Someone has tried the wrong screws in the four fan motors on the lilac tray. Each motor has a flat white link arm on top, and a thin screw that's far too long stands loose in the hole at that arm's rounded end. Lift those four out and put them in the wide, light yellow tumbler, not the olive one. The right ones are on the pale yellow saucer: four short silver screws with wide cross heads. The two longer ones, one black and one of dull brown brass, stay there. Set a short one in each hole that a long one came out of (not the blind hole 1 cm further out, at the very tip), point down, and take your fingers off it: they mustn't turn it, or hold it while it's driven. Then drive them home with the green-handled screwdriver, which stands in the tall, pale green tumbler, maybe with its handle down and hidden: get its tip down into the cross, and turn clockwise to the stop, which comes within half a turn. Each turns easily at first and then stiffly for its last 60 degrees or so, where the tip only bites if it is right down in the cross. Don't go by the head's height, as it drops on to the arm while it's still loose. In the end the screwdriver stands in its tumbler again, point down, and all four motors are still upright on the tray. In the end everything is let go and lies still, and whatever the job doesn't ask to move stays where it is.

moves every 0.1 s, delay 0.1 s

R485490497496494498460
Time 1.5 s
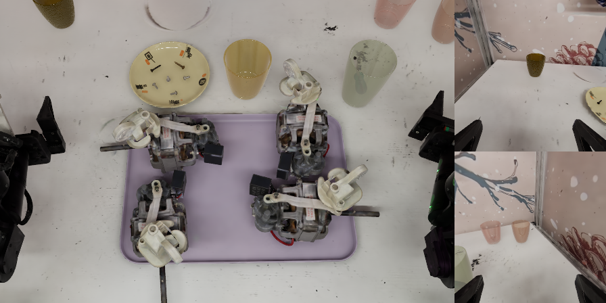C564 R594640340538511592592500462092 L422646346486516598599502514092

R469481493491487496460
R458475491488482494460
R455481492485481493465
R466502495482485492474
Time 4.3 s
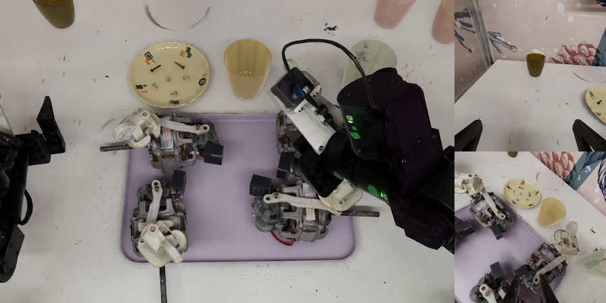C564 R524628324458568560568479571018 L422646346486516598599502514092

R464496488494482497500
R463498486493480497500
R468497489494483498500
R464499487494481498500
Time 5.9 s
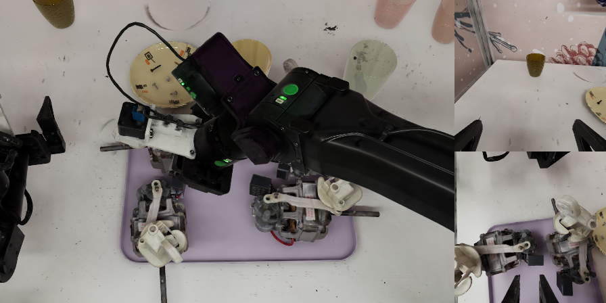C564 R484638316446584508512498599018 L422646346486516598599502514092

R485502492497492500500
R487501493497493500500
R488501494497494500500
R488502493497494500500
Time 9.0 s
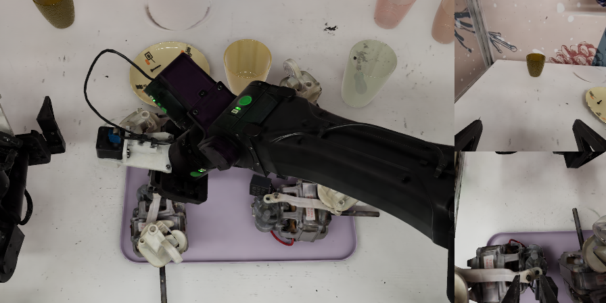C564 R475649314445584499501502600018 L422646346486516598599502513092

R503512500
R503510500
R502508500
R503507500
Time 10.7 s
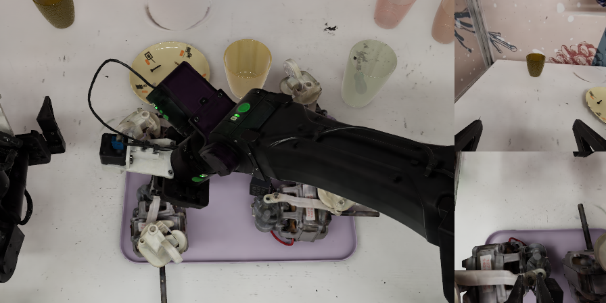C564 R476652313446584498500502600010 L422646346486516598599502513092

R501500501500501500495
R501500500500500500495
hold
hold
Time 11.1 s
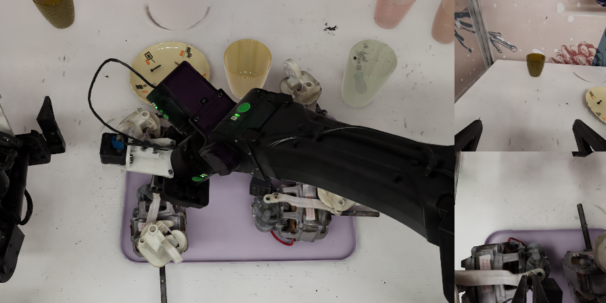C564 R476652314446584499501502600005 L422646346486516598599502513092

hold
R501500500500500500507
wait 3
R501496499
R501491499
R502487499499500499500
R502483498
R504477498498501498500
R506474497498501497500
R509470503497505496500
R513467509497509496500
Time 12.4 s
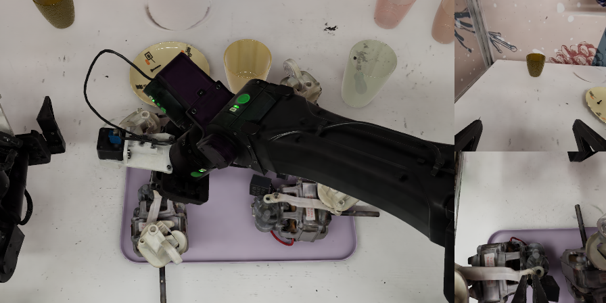C564 R476648314448585498501504600005 L422646346486516598599502513092

R516465521498515496500
R519465532498520496500
R515473527499517497500
R516479529499518496500
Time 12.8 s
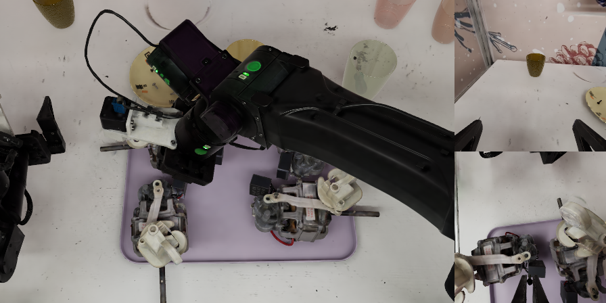C564 R480640320451587502514506599005 L422646346486516598599502513092

R518486531498520495500
R513489527498517496500
R515491533499519497500
R518493537499521496500
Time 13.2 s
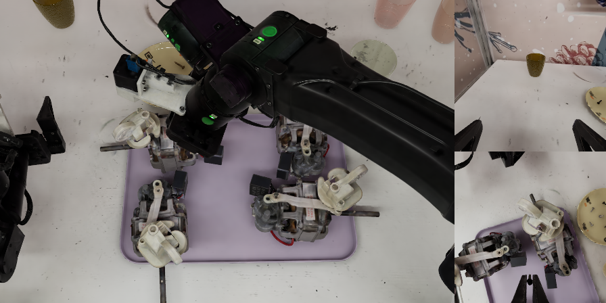C564 R485636328455589508530507595005 L422646346486516598599502513092

R513494530499517497500
R515494534500519497500
R517495535499521497500
R513495529500517498500
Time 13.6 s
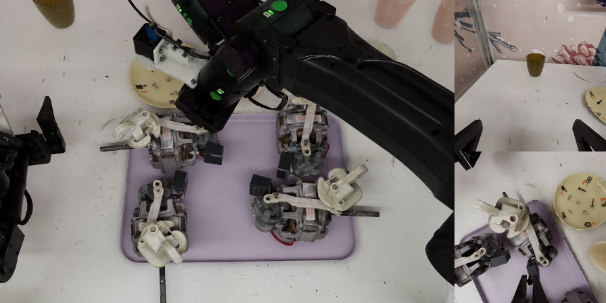C564 R490636337460590514546507588005 L422646346486516598599502513092

R516497533500519497500
R519498535500521497500
R513497529500517498500
R517499533500519497500
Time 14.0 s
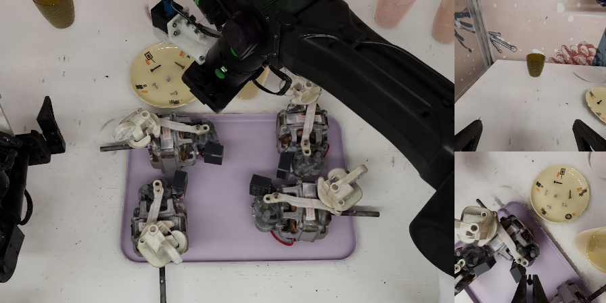C564 R494636347465592520561506579005 L422646346486516598599502513092

R519500535500521497500
R514498529501517498500
R517502532501519498500
R519504534501521497500
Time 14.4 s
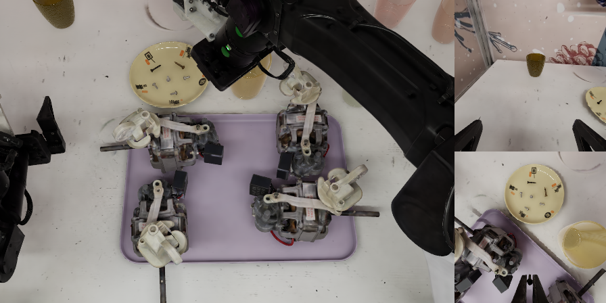C564 R499637355471593524574506567005 L422646346486516598599502513092

R514501530502518498500
R516506532502519498500
R517508530501518498500
R515507531502518498500
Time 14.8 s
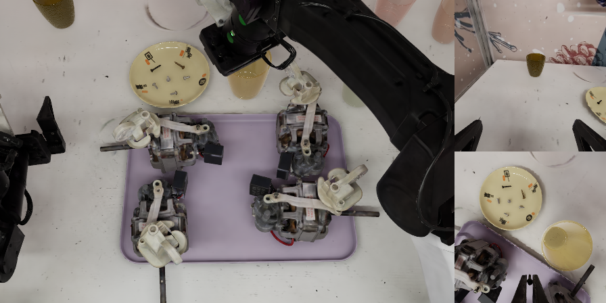C564 R503640364477593528584504554005 L422646346486516598599502513092

R512504523502513499500
R511504518502511499500
R508503516502509499500
R506503517503508499500
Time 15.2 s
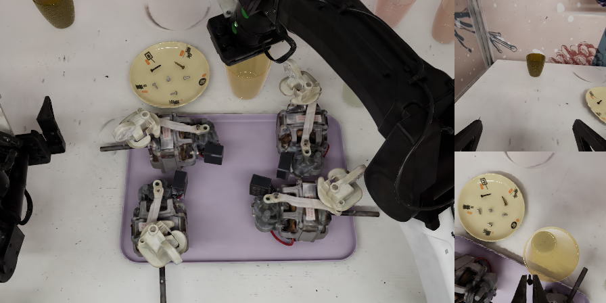C564 R506644370482594530590503544005 L422646346486516598599502513092

R507505517503507499500
R508504515502507499500
R506501515503506499500
R505501516503506500500
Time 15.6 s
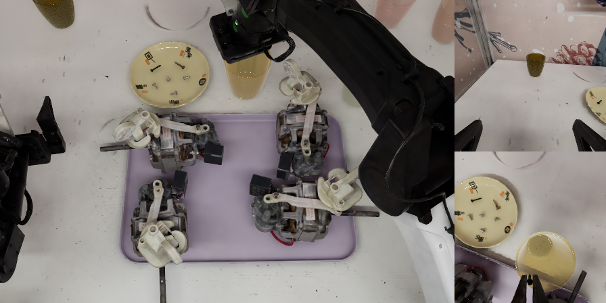C564 R508646373484594531592503539005 L422646346486516598599502513092

R505501514503505499500
R505501513502505499500
R505499511502504499500
R504498508502504499500
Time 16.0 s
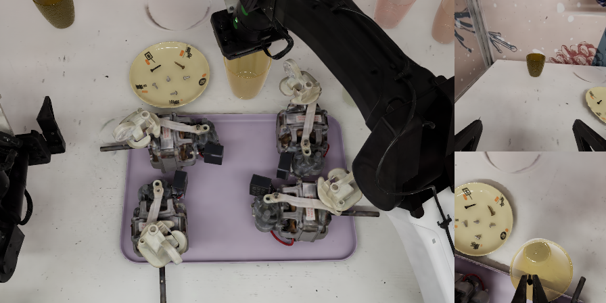C564 R508648376485594532593503537005 L422646346486516598599502513092

R505497505502503499500
R504496505502503499500
R503496505503502499500
R503496505503502499500
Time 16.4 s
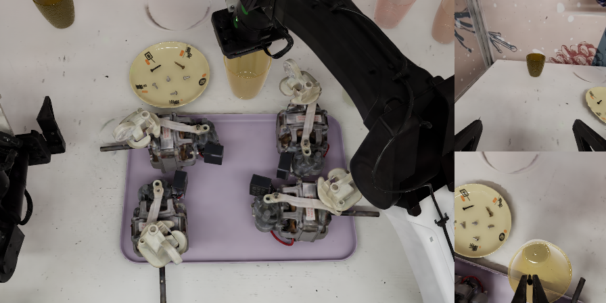C564 R509648376486594532594502535005 L422646346486516598599502513092

R503497505502502500500
R501497504
R500497504
R500497503
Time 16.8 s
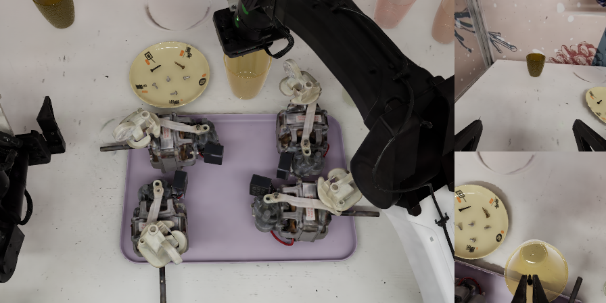C564 R509648376487594532594501534005 L422646346486516598599502513092

R499497502
R498497502
R499498501
R499498500
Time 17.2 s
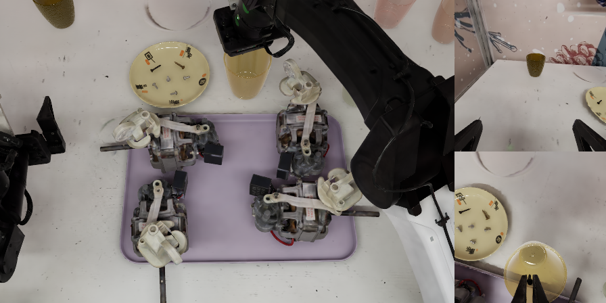C564 R509647377486593534594501534005 L422646346486516598599502513092

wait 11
R501513501498500499500
R502524503497500499500
R502533505496500498500
R502537507496500499500
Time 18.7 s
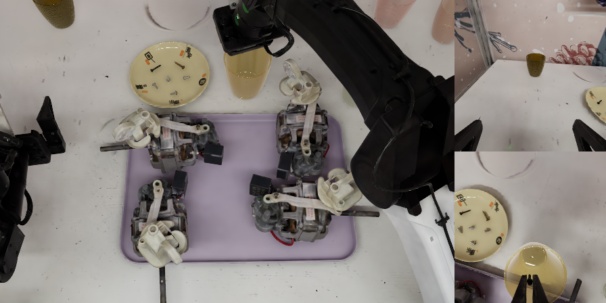C564 R509649377487593533594501533005 L422646346486516598599502513092

R501533508497499499500
R500520505
R499514505
R499513504500499500500
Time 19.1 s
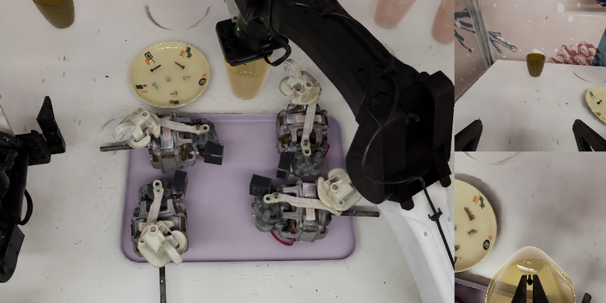C564 R511658379489595530595501532005 L422646346486516598599502513092

R499513504
R500513504499499500500
R500515503
R501516503
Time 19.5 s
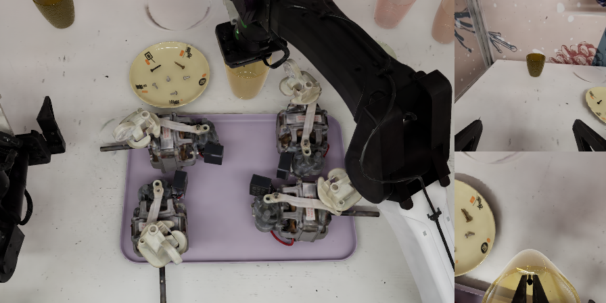C564 R510660379489595530595501532005 L422646346486516598599502513092

R501515503498499500500
R500512502
R500510502
R499505502
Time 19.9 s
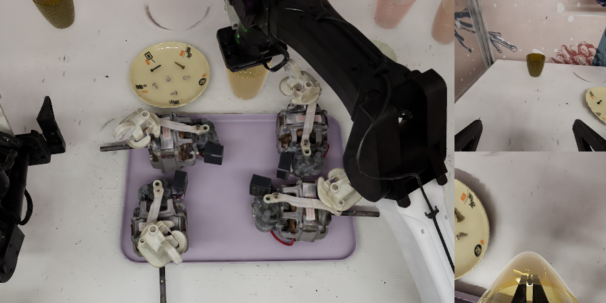C564 R511664380490595528595501532005 L422646346486516598599502513092

R499500503
R499499503
R499499503
hold
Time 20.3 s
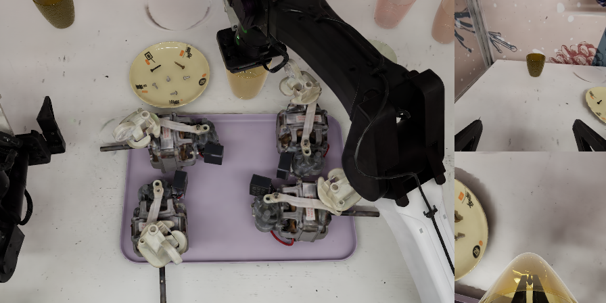C564 R511664380490595528595501532005 L422646346486516598599502513092

hold
hold
hold
hold
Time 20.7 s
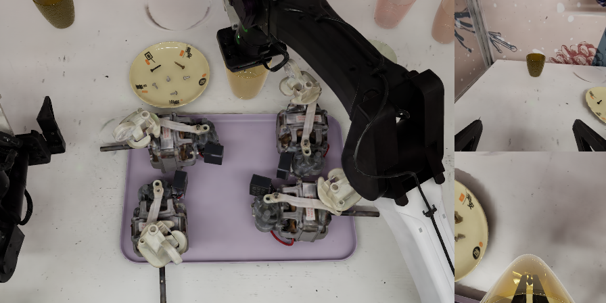C564 R511664380489595528594501533005 L422646346486516598599502513092

hold
hold
R500500499500500499514
R500500499500500500507
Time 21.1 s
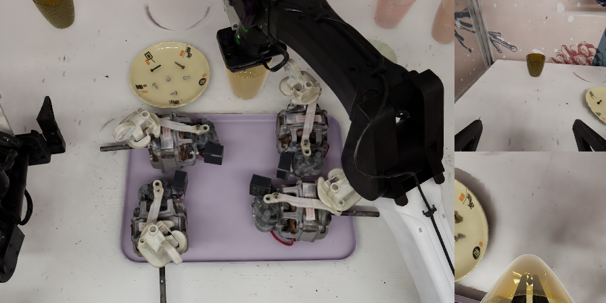C564 R511664380489595528594501533007 L422646346486516598599502513092

hold
hold
hold
hold
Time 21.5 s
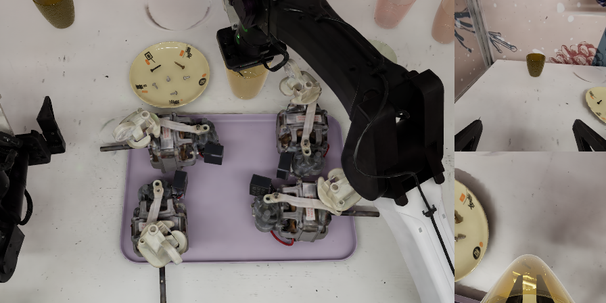C564 R511664380489595528594501533012 L422646346486516598599502513092

hold
R501489498501500500500
R501476496503500500500
R501463496505499501500
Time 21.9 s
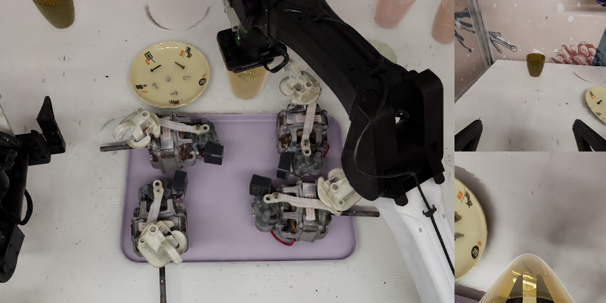C564 R511665380489596527594501533012 L422646346486516598599502513092

R501452495506499502500
R496440492510497505500
R490436488512494506500
R482443479512490506505
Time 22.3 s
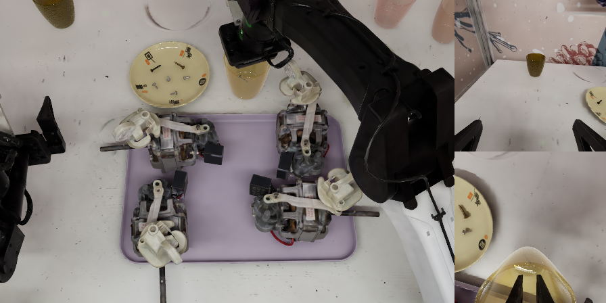C564 R512658378488595529594501534012 L422646346486516598599502513092

R472449475514487508505
R471461475512487507500
R471468473511487507500
R471470474512486508500
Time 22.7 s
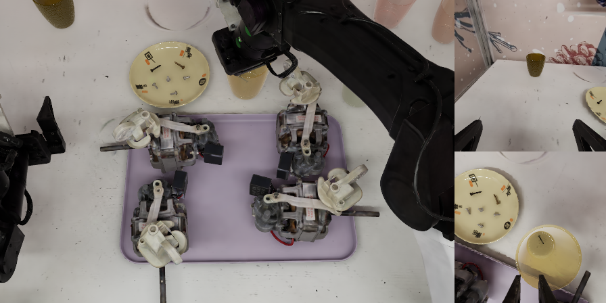C564 R507648368482592534590501544017 L422646346486516598599502513092

R472472470512486508500
R470473468512485508500
R467472468513485509500
R469475470512486509500
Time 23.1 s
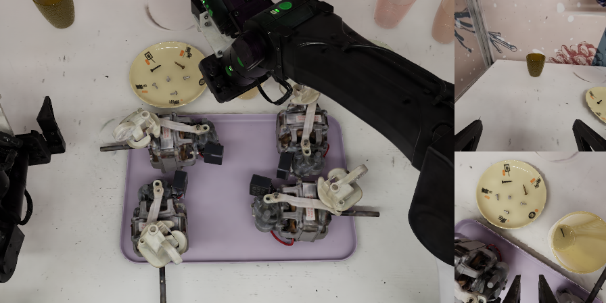C564 R501647357474590535583501556017 L422646346486516598599502513092

R477477481510490508500
R482481486508492507500
R486485487507494506500
R488489483505494505500
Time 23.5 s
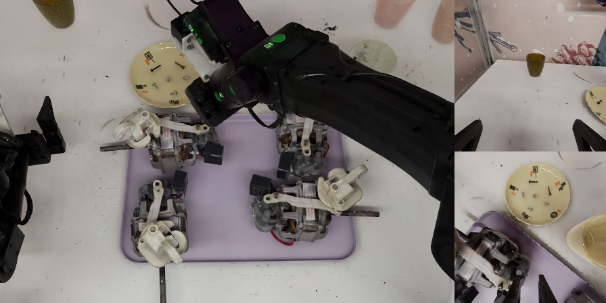C564 R496647349468587536576501565017 L422646346486516598599502513092

R488488483505494505500
R488485487505495505500
R489483490505496505500
R490482492505497505500
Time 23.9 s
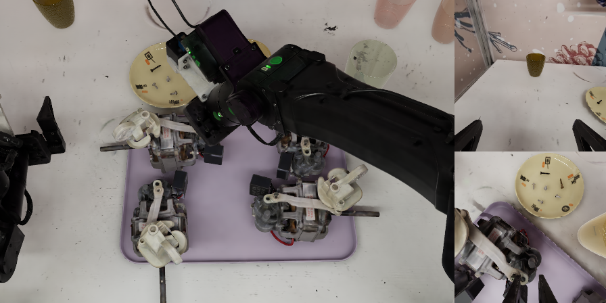C564 R494650343466588535573501568017 L422646346486516598599502513092

R491483492505497505500
R492484492504497505500
R492484492504497505500
R492484494504497505500
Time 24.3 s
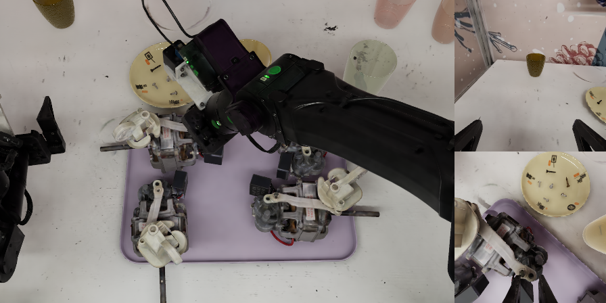C564 R493650341465587534572501570017 L422646346486516598599502513092

R492483495504497505500
R492482497504498505500
R493481499504498505500
R493481499504498504500
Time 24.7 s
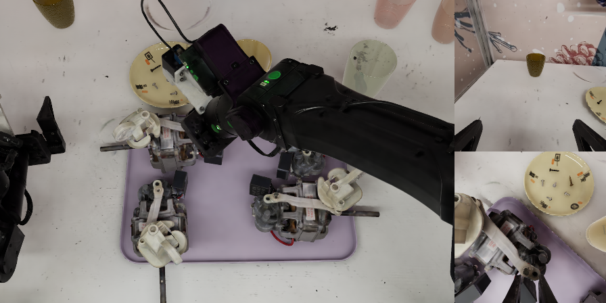C564 R493651340465587534571501570017 L422646346486516598599502513092

R494481499504498504500
R494481499504499504500
R494483499504499504500
R495489500503499503500
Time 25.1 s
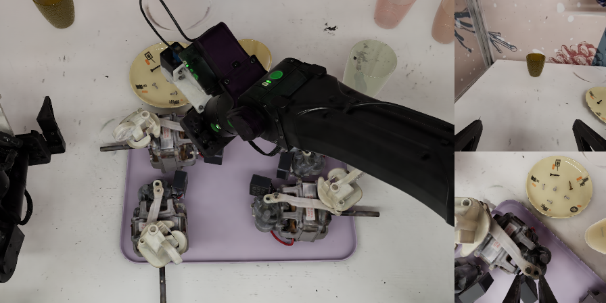C564 R492648339463586535570501571017 L422646346486516598599502513092

R498496501
R500502500
R501504500
R501504500
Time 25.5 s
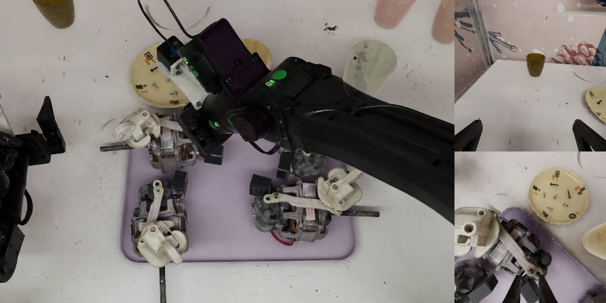C564 R491645339460584537570501572017 L422646346486516598599502513092

R501503500
R501503500
R501503500
R501502500
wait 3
R500506502
R500510503
R500511503
R500513503
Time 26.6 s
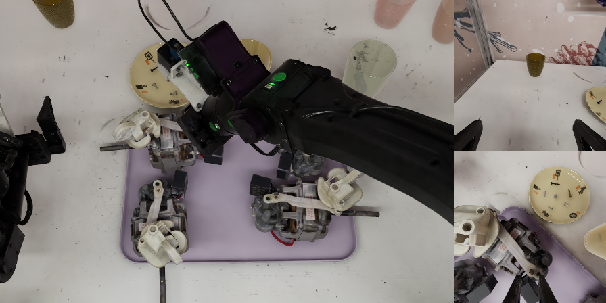C564 R491646339460584537570501572017 L422646346486516598599502513092

R499514503
R499514503
R500516503
R501518502
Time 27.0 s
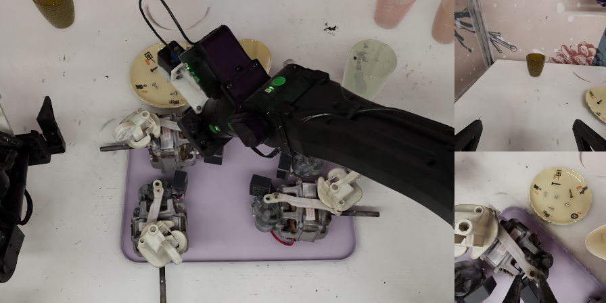C564 R491648339459583538569501572017 L422646346486516598599502513092

R501518501
R501515501
R500512502
R500510502
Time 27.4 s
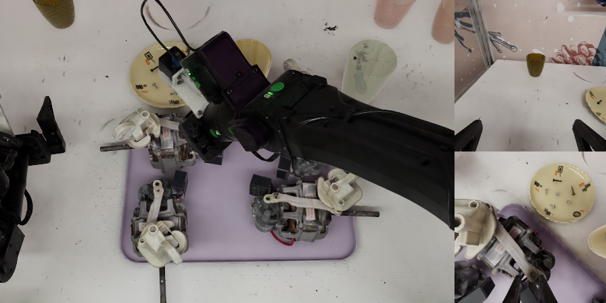C564 R491650339460583537569501572017 L422646346486516598599502513092

R500510502
R501511502
R501511501
R501509501
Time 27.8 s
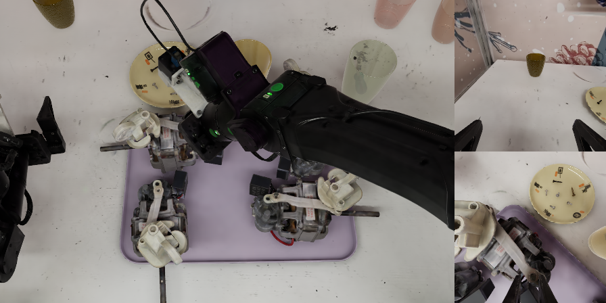C564 R491650339460583538569501572017 L422646346486516598599502513092

R501505501
R501501501
hold
hold
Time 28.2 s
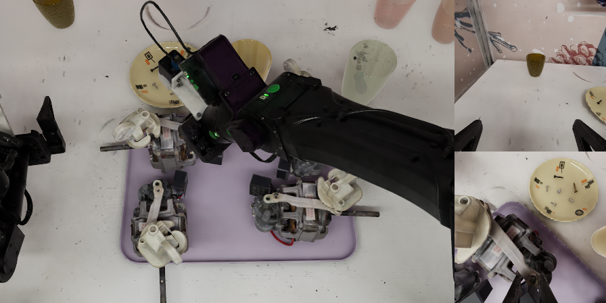C564 R491652340461584537569501572017 L422646346486516598599502513092

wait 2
R500500500500500500495
R500499500500500500495
R500500500500500500495
R500499500500500500495
R500499500500500500495
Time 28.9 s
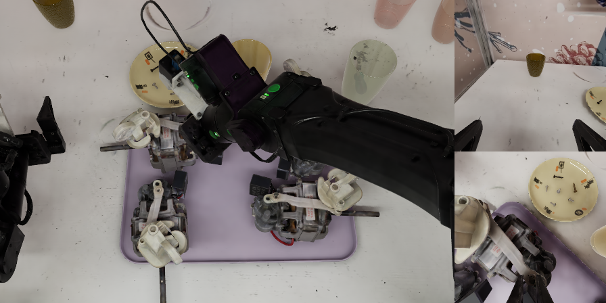C564 R491652340461584537569501572009 L422646346486516598599502513092

R499500500500500500495
hold
hold
hold
R500500500500500500507
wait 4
R500495500
R500491500
R501487500
R501483499499500499500
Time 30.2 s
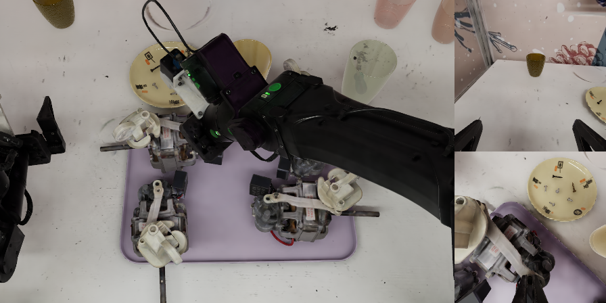C564 R491652340461584537570501572004 L422646346486516598599502513092

R503480498498501499500
R505478496498501498500
R510477502497504497500
R514474507496506497500
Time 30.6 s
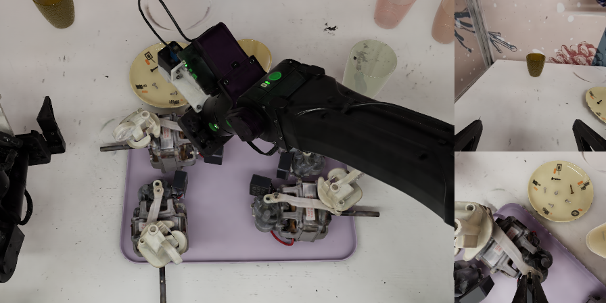C564 R491648340462586535570501572004 L422646346486516598599502513092

R520475520495511497500
R526483529493515496500
R525495525492514495500
R527504524491514493500
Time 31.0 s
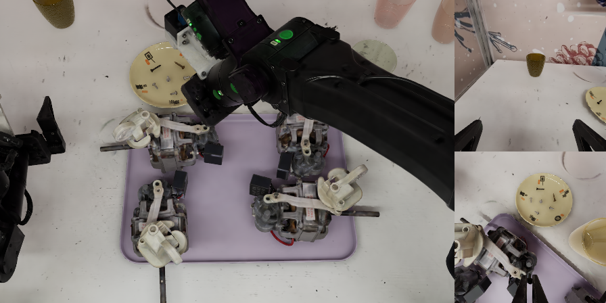C564 R495639348465586537576503565004 L422646346486516598599502513092

R527506525492515493500
R525503529493515494500
R527505531493517495500
R530508532493517495500
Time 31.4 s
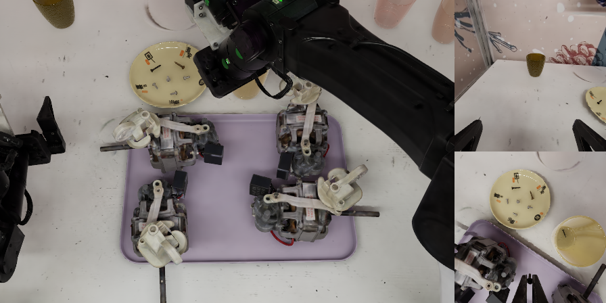C564 R501641358474590535584503555004 L422646346486516598599502513092

R528510529493517494500
R521509517494512495500
R516508512495509496500
R514506510497508497500
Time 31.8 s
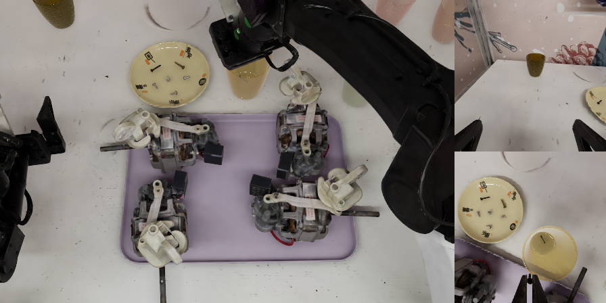C564 R508644369482592534591502542004 L422646346486516598599502513092

R510504514499507498500
R509505514499506499500
R510505513499506498500
R510504510499506498500
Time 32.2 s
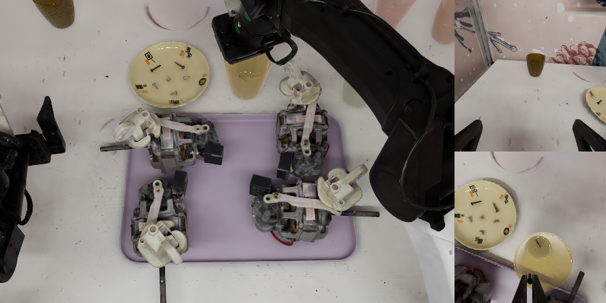C564 R509646373483593534592502539004 L422646346486516598599502513092

R508502508499505498500
R507502506499505499500
R508502507499505499500
R509503507499505499500
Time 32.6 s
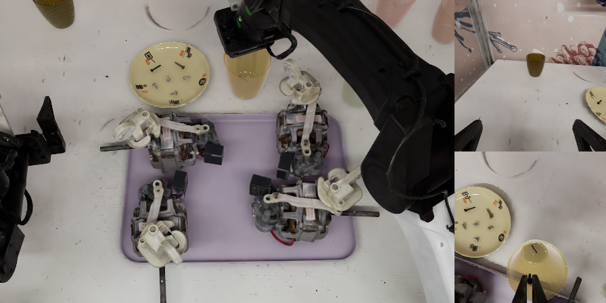C564 R509646376484593534593502536004 L422646346486516598599502513092

R508502505499504499500
R507501502499503498500
R505500500499503498500
R504499500
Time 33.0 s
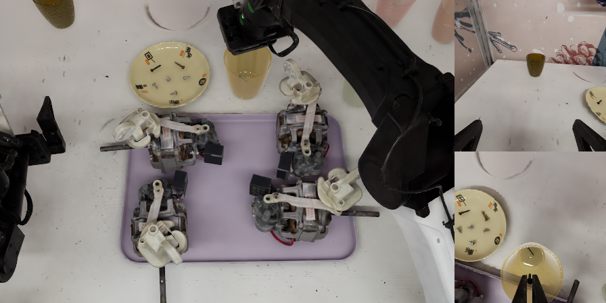C564 R510647378485593534594502534004 L422646346486516598599502513092

R504500499
R504501498
R503501499
R503500500
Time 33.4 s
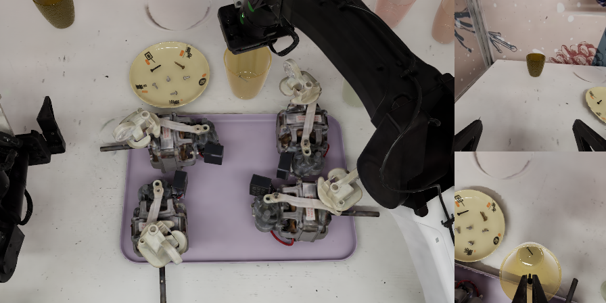C564 R511647378486593534594502533004 L422646346486516598599502513092

hold
hold
hold
hold
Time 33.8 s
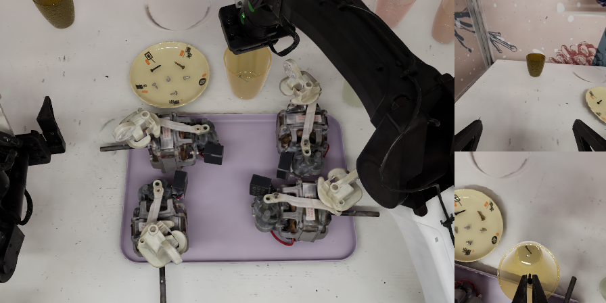C564 R512647378488593534595501532004 L422646346486516598599502513092

hold
R499511502499499500500
R498523504497499500500
R498522504
R498526504
R497521505499499501500
R496518506499499501500
